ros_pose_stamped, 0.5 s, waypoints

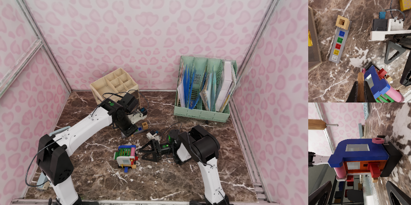R 239 11 80, -24 97 -5, 0 -6 -100, 95. L 317 68 170, 14 -18 -97, -77 -64 1, 11. Camera -103 -57 912, 63 2 -77, 1 -100 -1
right_pose: {position: {x: 0.2394, y: 0.0110, z: 0.0800}, orientation: {x: -0.721, y: -0.084, z: 0.089, w: 0.682}}
right_gripper: {position: 0.0951}
left_pose: {position: {x: 0.3172, y: 0.0683, z: 0.1703}, orientation: {x: 0.900, y: -0.420, z: 0.104, w: 0.053}}
left_gripper: {position: 0.0111}

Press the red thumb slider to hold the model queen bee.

right_pose: {position: {x: 0.2392, y: 0.0109, z: 0.0798}, orientation: {x: -0.721, y: -0.083, z: 0.089, w: 0.682}}
right_gripper: {position: 0.0958}
left_pose: {position: {x: 0.2442, y: 0.0886, z: 0.2280}, orientation: {x: 0.949, y: -0.287, z: 0.126, w: 0.037}}
left_gripper: {position: 0.0000}
